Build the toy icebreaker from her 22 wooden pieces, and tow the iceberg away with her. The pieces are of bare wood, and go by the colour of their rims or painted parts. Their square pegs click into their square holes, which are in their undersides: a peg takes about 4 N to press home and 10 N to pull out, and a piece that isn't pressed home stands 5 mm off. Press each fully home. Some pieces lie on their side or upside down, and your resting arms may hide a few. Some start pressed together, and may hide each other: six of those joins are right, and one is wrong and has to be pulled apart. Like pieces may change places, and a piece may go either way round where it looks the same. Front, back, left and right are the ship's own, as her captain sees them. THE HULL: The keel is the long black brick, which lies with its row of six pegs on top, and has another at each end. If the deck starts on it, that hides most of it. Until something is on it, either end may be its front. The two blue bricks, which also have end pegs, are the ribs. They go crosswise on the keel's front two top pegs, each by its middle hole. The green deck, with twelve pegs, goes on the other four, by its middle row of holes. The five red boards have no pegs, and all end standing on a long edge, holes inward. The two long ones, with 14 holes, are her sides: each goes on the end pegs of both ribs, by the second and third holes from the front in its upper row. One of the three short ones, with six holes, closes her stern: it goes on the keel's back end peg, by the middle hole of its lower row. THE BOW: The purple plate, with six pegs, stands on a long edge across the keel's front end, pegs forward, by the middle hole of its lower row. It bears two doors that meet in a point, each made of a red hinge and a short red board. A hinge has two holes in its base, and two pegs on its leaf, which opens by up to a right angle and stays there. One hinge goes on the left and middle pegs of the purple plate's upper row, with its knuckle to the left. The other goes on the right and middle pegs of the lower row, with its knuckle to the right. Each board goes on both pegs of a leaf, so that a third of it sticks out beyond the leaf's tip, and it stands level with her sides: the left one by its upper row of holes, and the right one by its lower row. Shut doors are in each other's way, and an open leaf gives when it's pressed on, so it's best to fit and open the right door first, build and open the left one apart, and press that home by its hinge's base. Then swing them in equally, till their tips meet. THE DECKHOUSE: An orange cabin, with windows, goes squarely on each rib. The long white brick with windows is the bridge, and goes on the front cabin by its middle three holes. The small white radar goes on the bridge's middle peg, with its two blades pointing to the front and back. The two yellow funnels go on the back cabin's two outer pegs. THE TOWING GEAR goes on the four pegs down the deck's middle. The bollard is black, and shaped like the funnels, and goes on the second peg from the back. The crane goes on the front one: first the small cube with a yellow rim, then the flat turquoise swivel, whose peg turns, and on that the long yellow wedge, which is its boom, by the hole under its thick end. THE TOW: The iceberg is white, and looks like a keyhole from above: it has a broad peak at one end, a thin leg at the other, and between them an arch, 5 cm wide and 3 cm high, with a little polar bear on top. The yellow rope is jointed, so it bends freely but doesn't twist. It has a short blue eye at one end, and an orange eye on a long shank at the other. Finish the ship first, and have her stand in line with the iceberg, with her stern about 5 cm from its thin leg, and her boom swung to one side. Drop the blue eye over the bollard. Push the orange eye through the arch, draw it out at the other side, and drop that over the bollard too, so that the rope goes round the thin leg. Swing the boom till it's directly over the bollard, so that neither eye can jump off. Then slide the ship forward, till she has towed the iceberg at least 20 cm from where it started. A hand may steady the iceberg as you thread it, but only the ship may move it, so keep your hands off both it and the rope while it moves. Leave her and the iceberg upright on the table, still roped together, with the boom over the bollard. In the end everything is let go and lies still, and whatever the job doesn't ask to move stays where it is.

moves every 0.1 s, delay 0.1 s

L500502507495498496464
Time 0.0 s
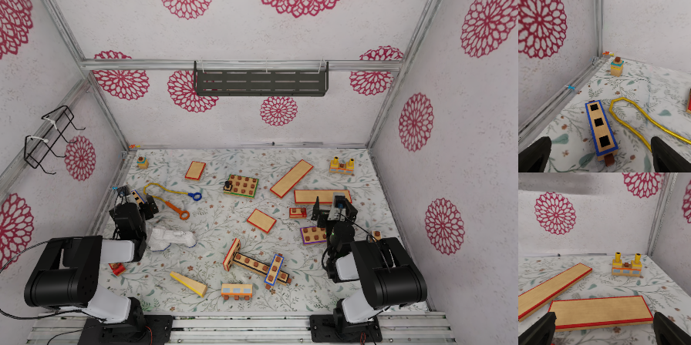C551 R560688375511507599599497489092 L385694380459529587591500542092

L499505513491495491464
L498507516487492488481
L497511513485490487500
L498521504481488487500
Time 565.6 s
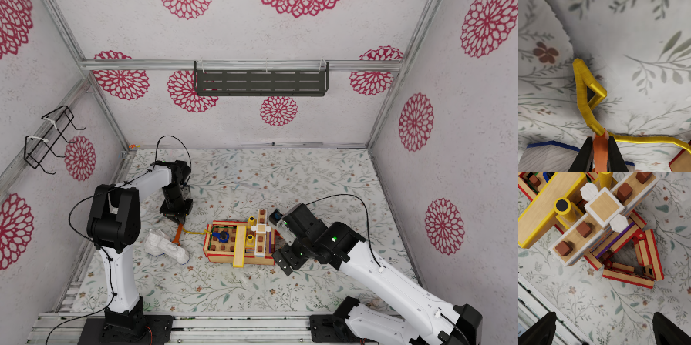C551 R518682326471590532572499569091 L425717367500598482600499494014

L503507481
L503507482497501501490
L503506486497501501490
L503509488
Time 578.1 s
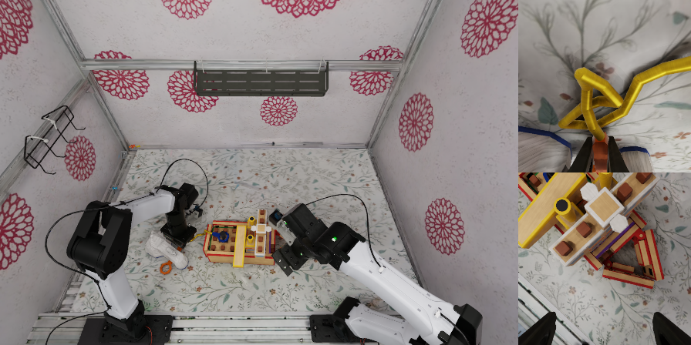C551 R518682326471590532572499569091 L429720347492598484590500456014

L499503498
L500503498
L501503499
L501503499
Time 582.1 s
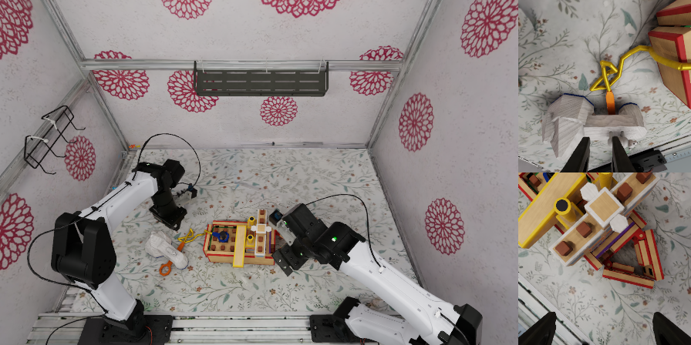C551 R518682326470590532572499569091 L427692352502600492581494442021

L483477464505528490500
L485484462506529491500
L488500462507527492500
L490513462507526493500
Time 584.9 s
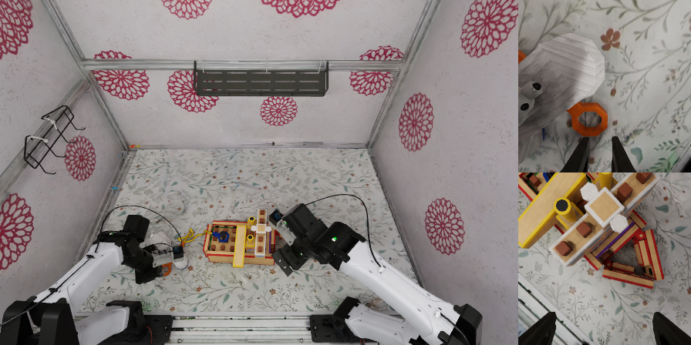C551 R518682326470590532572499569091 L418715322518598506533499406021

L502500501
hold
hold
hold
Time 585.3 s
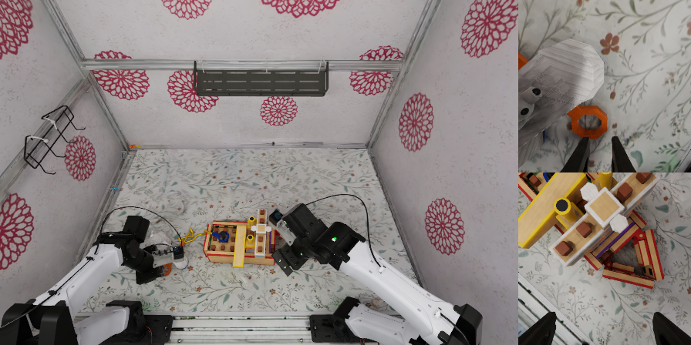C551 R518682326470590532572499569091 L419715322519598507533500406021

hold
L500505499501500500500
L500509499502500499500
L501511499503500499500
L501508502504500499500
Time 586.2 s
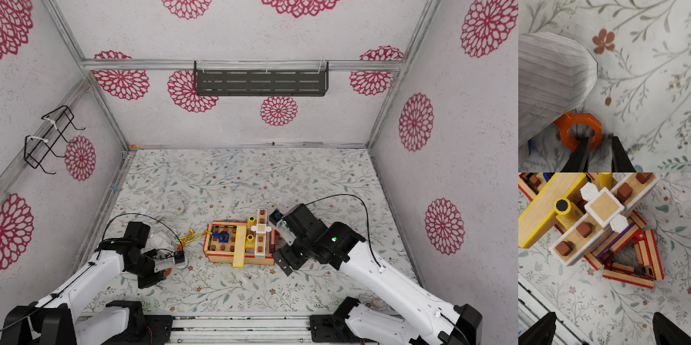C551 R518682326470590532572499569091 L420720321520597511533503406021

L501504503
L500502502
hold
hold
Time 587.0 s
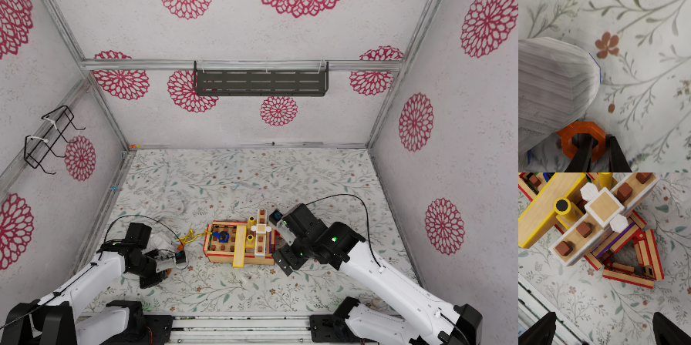C551 R518682326470590532572499569091 L420721322521597512533504406013

L499500500500500500494
L500500499500500501495
L499501498499501501495
L499501499499500501495
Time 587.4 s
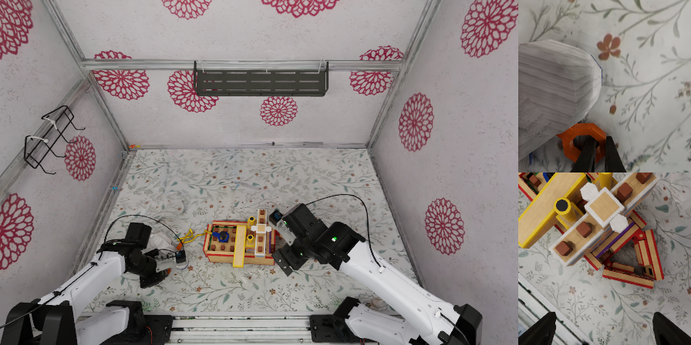C551 R518682326470590532572499569091 L420721322521597512533504406010

L499501499500500501505
hold
hold
hold
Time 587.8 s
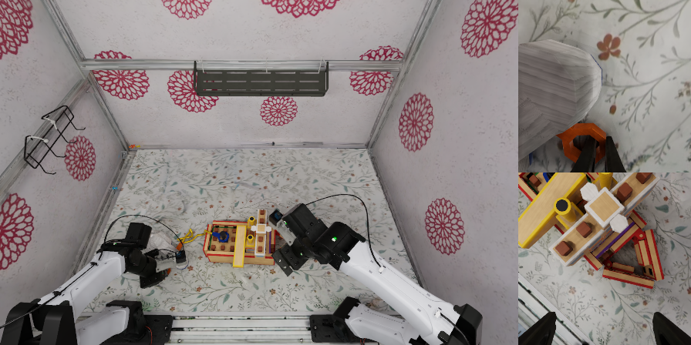C551 R518682326470590532572499569091 L420721322521597512533504406010

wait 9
L501498494499495500500
L504496488499490500500
L507496484499483500500
L508496483498478500500
L508497485498475501500
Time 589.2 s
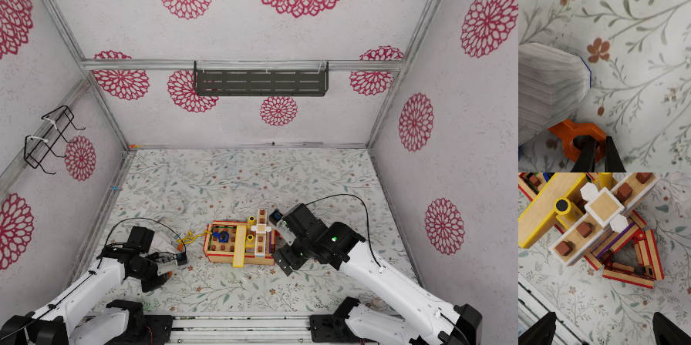C551 R518682326470590532572499569091 L422720319520597513539504408010

L508499486497472501500
L509499487497471500500
L509499489497470499500
L508499492498471499500
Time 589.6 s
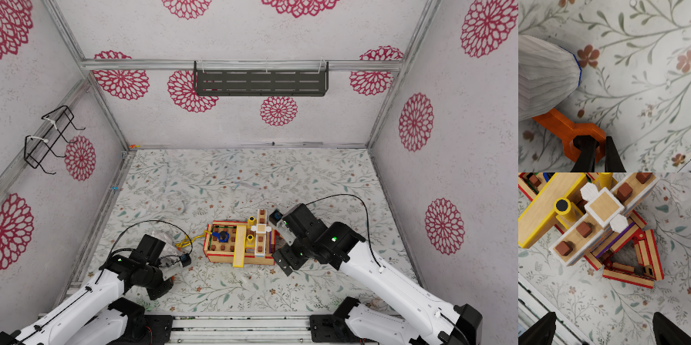C551 R518682326470590532572499569091 L426720315516597516557504418010

L507499494499473500500
L505499495500475500500
L501499498500481500500
L500499499501482500500
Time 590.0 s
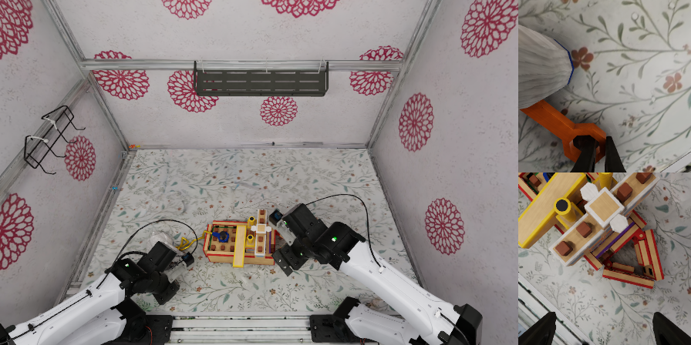C551 R518682326470590532572499569091 L430720312514598517572502430010

L501499499501483500500
L503499498501483501500
L503498499501484500500
L500498501501487501500
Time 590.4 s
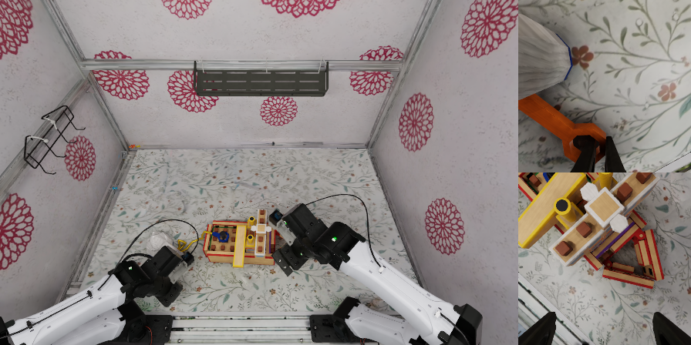C551 R518682326470590532572499569091 L432720310512598519580502441010

L499498502501490500500
L498497503501493501500
L498497503501495500500
L498497503501496501500
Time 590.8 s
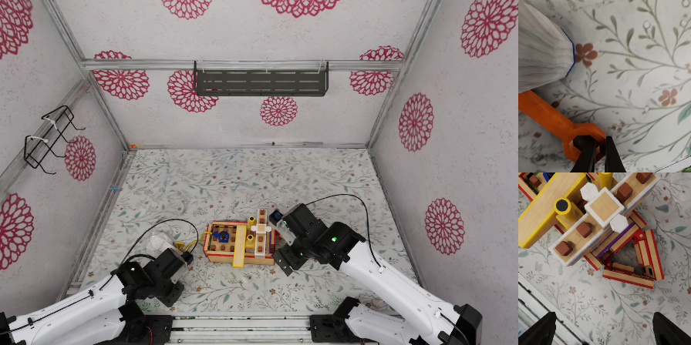C551 R518682326470590532572499569091 L432720310511598519584501446010

L499497503501497501500
L499497503
L500497503
L501496503
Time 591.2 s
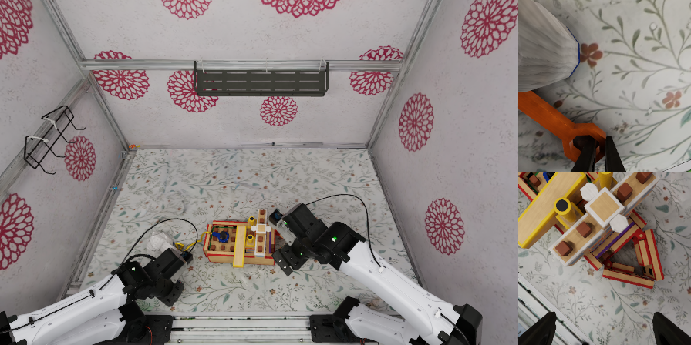C551 R518682326470590532572499569091 L431720311510598520586502448010

L501496503
L501497503
L501498503
L502498503
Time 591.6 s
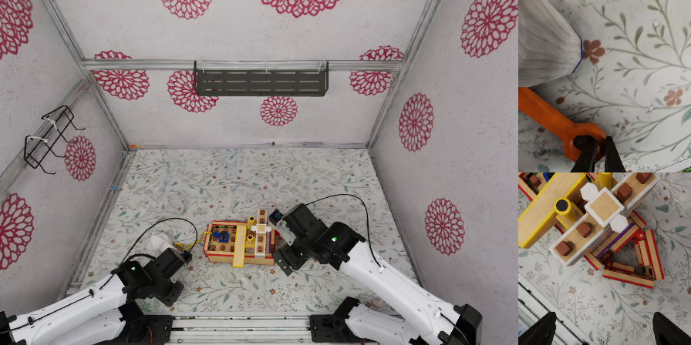C551 R518682326470590532572499569091 L431720310509598519586502449010

L502499502
L502499502
L501499502
L502499502
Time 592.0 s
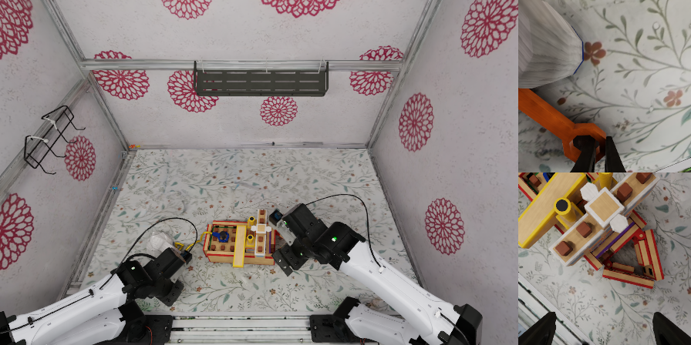C551 R518682326470590532572499569091 L431720310508598519586503449010

L502499501
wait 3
L505499499500494499500
L508499497499487499500
L510498497498482498500
L508498498498479498500
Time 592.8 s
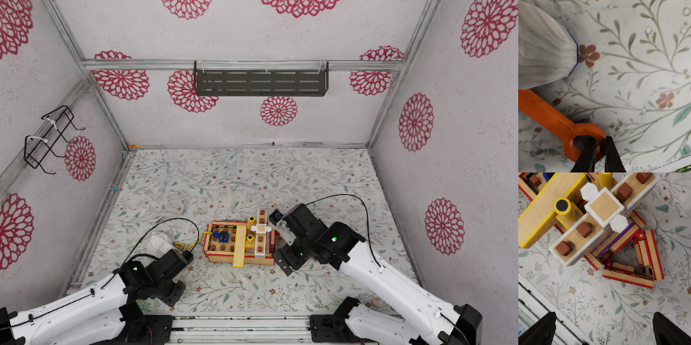C551 R518682326470590532572499569091 L433719310508598520587502451010

L506498498499480498500
L506498498499481499500
L505498498499481499500
L505499498499480499500
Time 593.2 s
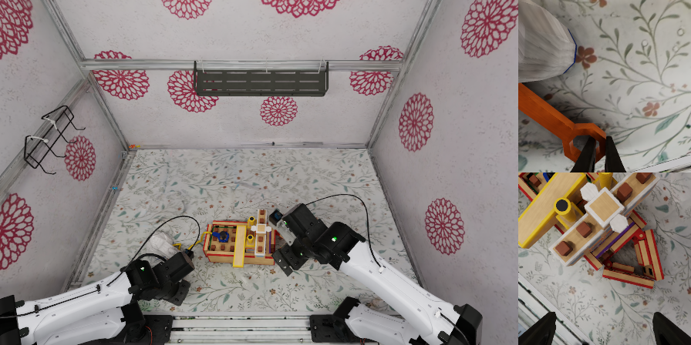C551 R518682326470590532572499569091 L436718309507598520594500465010

L501500498499485500500
L498501498499489500500
L496501499499493501500
L495501499499495501500
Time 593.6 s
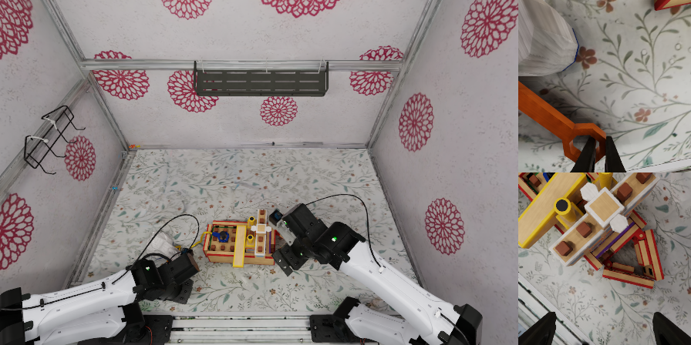C551 R518682326470590532572499569091 L438718309506598520597498477010

L495502498499497502500
L495501498499497502500
L495502498499498502500
L496501498
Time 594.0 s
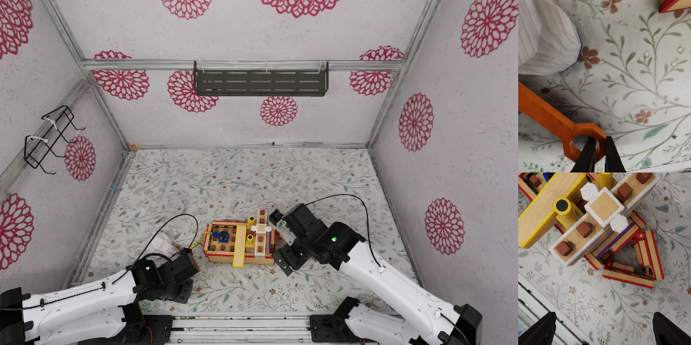C551 R518682326470590532572499569091 L438718309506598520598498479010

L497501499
L497501499
L498501499
L498501499
L499501499
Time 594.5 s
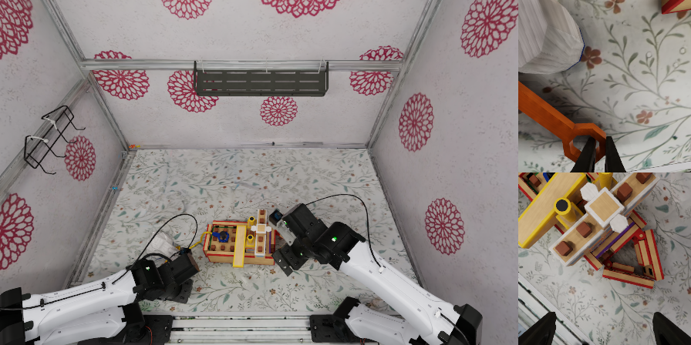C551 R518682326470590532572499569091 L438718309506598520598498480010

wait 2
L501499499500495500500
L503498499500489499500
L504496499499484499500
L506494500499481499500
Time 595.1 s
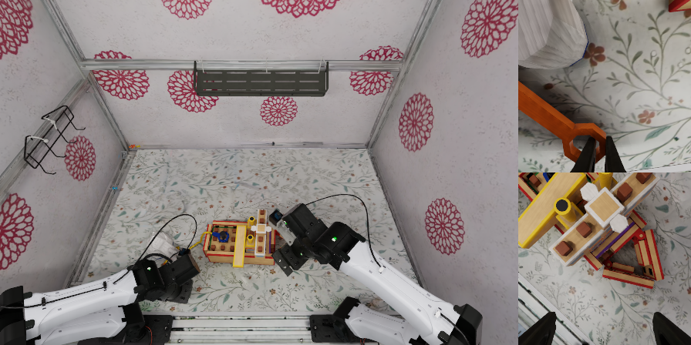C551 R518682326470590532572499569091 L438718309504598520599499485010

L506493500499479499500
L505494500500479499500
L502496499500484499500
L500497500500490499500
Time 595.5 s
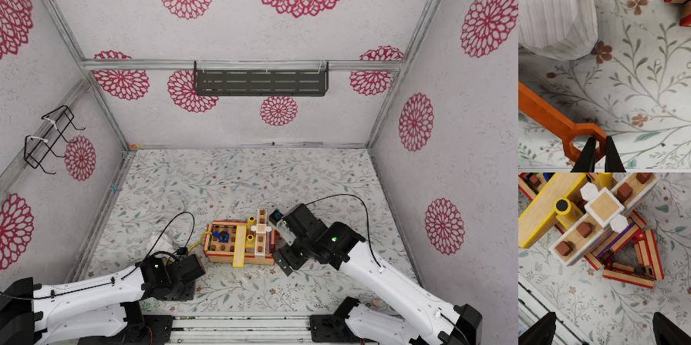C551 R518682326470590532572499569091 L439717309500598518600499503010

L500498500500494499500
L500498500500497500500
hold
hold
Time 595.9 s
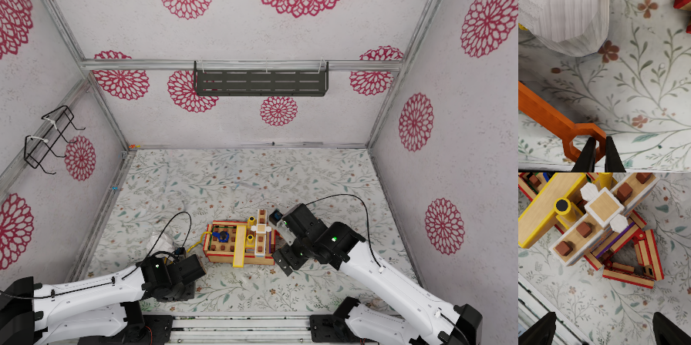C551 R518682326470590532572499569091 L439716308500598518600498509010

hold
hold
hold
hold
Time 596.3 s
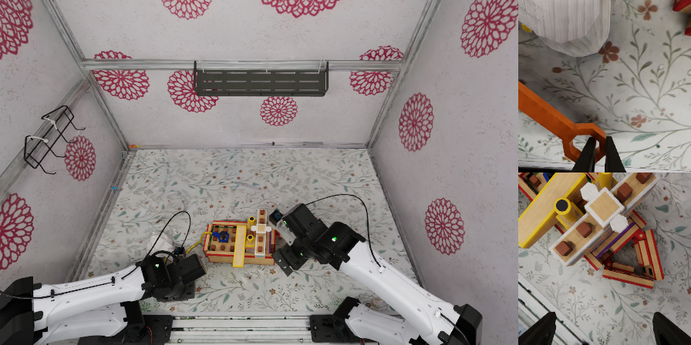C551 R518682326470590532572499569091 L439716308500598518600499510010

hold
L503500500500495500500
L505500500500489499500
L507499500500485499500
L506499500501482499500
L506499500501480499500
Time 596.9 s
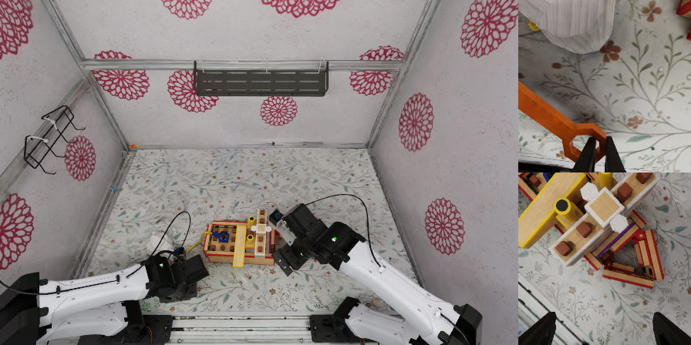C551 R518682326470590532572499569091 L441716308498598518598499520010

L505499499500479500500
L502499500500484500500
L500500499500490500500
L498500499500495500500
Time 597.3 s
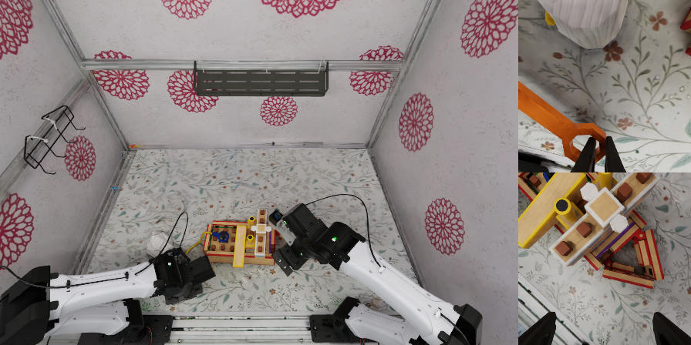C551 R518682326470590532572499569091 L443715309495598518594498534010

L497501499
L497501499
L497501499
L497501499
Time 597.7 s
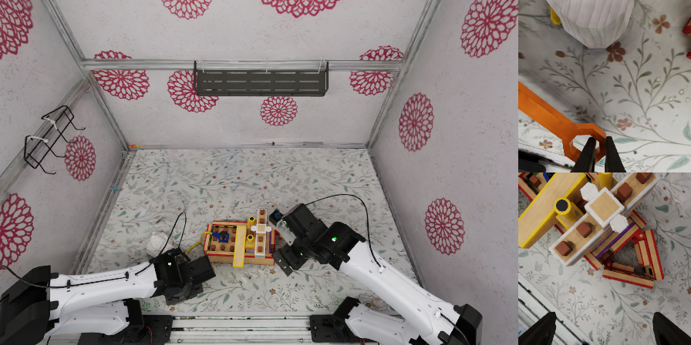C551 R518682326470590532572499569091 L443715308495598518593498537010

L497501499
L498501499
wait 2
L503502497500493501500
L508503495500487501500
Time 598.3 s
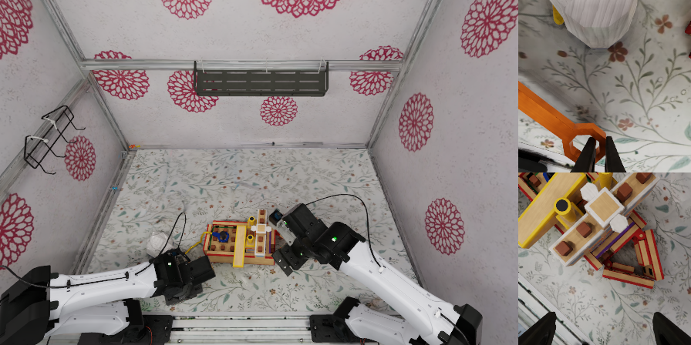C551 R518682326470590532572499569091 L443715308495598518592498539010

L513504495500481502500
L519503498500478501500
L520503502501479500500
L518503504501482499500
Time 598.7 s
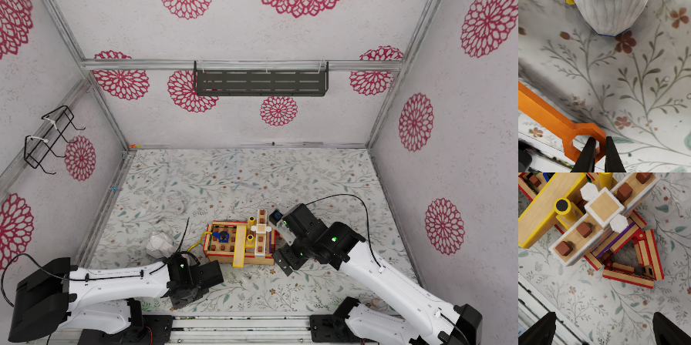C551 R518682326470590532572499569091 L446717307488598515584502554010

L515504505501485498500
L513503505501489498500
L512504504501492498500
L512505504501494498500
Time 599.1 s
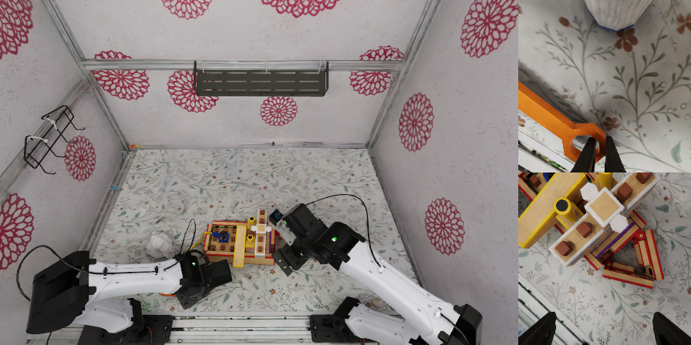C551 R518682326470590532572499569091 L449719308485598515577502564010

L512506504500495498500
L512507504500496497500
L512506503500497497500
L510504502500498497500
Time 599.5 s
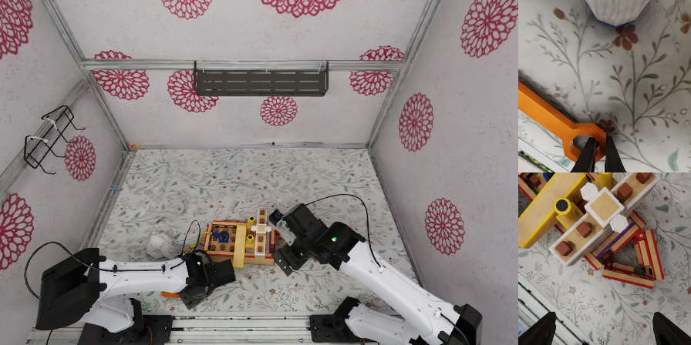C551 R518682326470590532572499569091 L450720308485598514575502566010

L508502502
L507501501
L507501501
L507501501
L506501501
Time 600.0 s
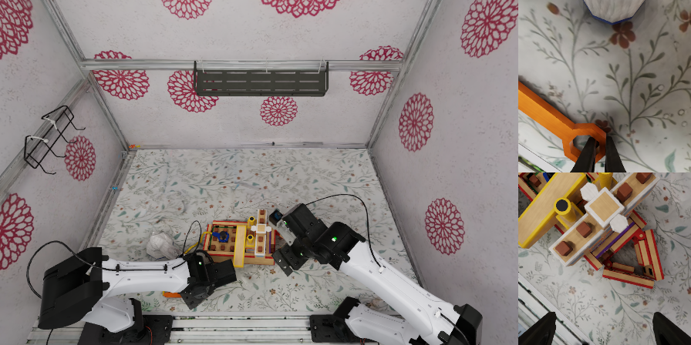C551 R518682326470590532572499569091 L451721309485598515574501567010

L505501500
L503501499
L502501499
L501501499
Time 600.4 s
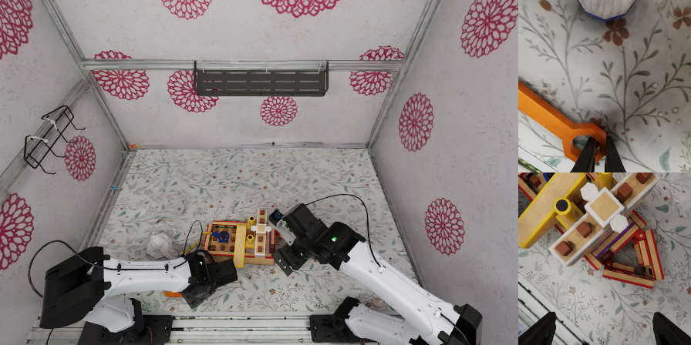C551 R518682326470590532572499569091 L452721309486598515574500567010

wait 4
R496496505499494495500 L501501499500500500514
R491491510499489491500 L501501500500500500511
R486488514498484488500 L500501500500500500507
R485488514497481487500
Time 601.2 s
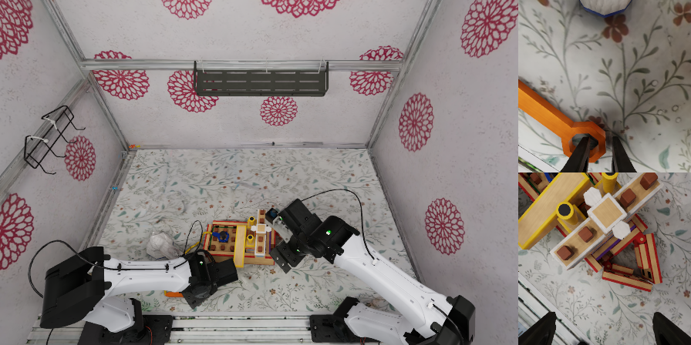C551 R516680329473592529569497572091 L452721309487598514574500567022

R487492513496479486500
R489495512495478485500
R489499511495477485500 L500493498
R490500510494477485500 L501486497
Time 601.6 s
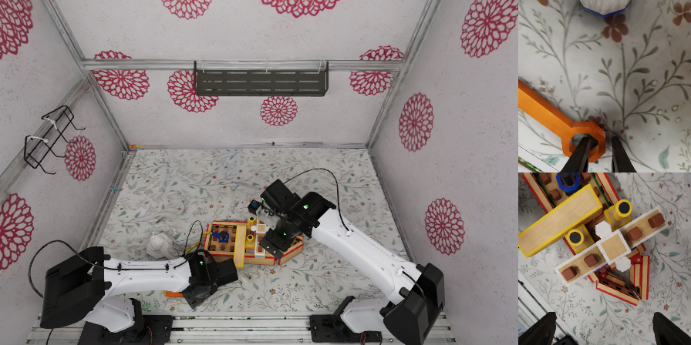C551 R509677336481596521551491585091 L452721309487598514574500567022

R490503510493477486500 L502479496
R490505511493477486500 L500473495501501501500
R490508510492477486500 L494475495499509502500
R491509509491477486500 L487479496496516503500
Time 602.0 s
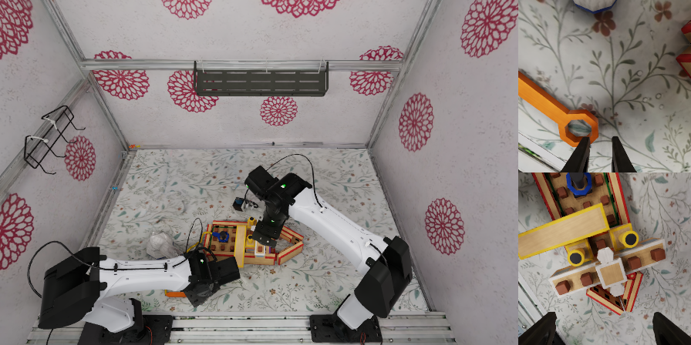C551 R504677342487598515534491594091 L455717309490598515574498567022

R492511509490477486500 L483484497494522504500
R493513508490476486500 L483486498493526504500
R499511502492482489500 L484487498494528503517
R505507496493488492500 L484487497494530503517
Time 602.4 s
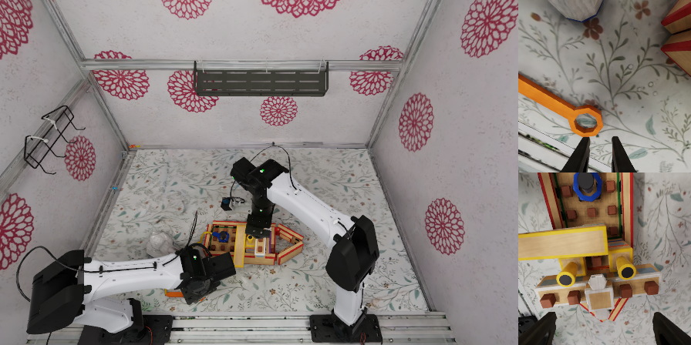C551 R498680348494600507514494599091 L454713309492599512585500553025

R509503492495494494500 L484488496494530502509
R508500493496496496500 L483490496494531502500
R506501495497498496500 L482491495495531502500
R506501495497498496500 L482492494495531502500
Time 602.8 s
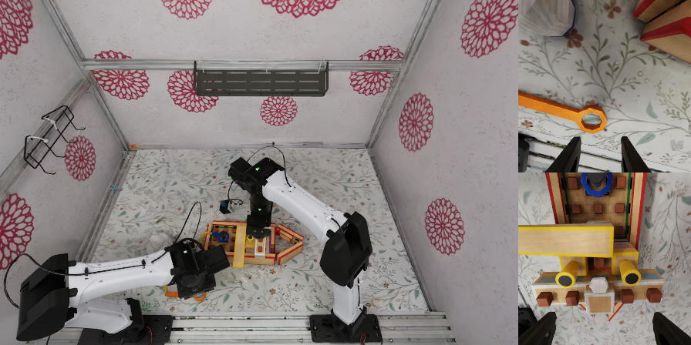C551 R498681347497600504507497600091 L453710309497600509595500530038

R504502496498499497500 L482492494495531502500
R503503498498499498500 L483492494496531502500
R502503499 L483493494496531501500
R501502499 L483493493497531501500
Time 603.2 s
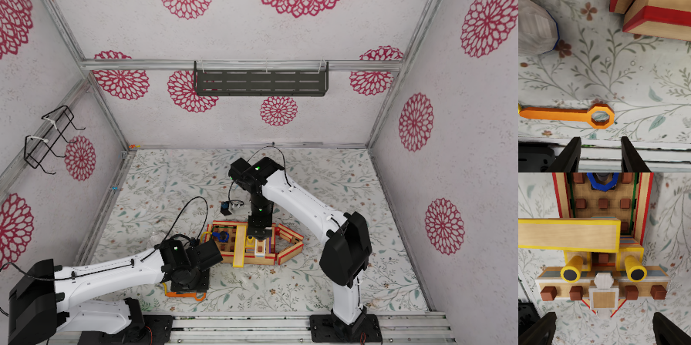C551 R499681346499600502505498600091 L451708309501600507600499503038

L483495494497531500500
L485496493498531500500
L485498493498531499500
L486499493499532499500
